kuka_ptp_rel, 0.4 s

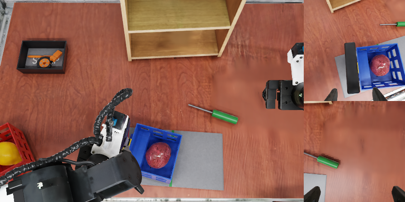R joints -2 74 71 -62 -1 -2, 300 -311 211, 42 0 -91, 1 -100 0, 93. L joints -70 63 64 -63 -31 -42, 163 99 236, 61 -21 -77, -36 -93 -3, 45. Camera 22 22 855, 37 0 -93, 0 -100 0

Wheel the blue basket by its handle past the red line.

R: GRIP(94.4)
L: PTP_REL {A1 -0.45, A2 -0.30, A3 -0.96, A4 0.43, A5 -1.00, A6 -1.47}
L: GRIP(44.3)
